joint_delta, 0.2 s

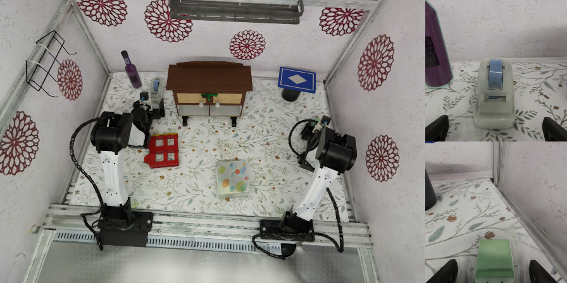R joints -22 132 45 72 -1 0, 468 -485 23, 91 -34 -22, -35 -94 1, 69. L joints -1 134 54 71 0 1, 543 289 45, 99 -3 -14, -3 -100 0, 91. Camera -122 -21 935, 46 1 -89, 5 -100 1

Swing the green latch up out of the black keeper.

R501477472507501499500 L500500500500500500501
